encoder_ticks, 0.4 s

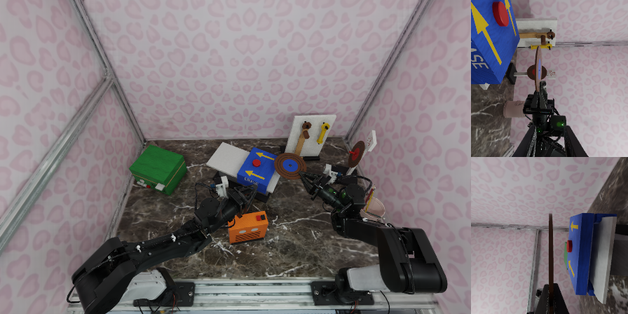R joints -2 81 23 63 -45 91, 354 -190 217, 71 70 5, 5 2 -100, 4. L joints -48 73 30 44 1 -88, 269 0 249, 65 -76 1, -2 0 100, 29. Camera -111 64 887, 64 -1 -77, -1 -100 0
2030,2973,2306,2769,1532,3085,4,1501,2880,2387,2550,2065,1041,29

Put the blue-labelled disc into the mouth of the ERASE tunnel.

1888,3110,2296,2923,1285,3111,0,1507,2865,2377,2536,2069,1041,30
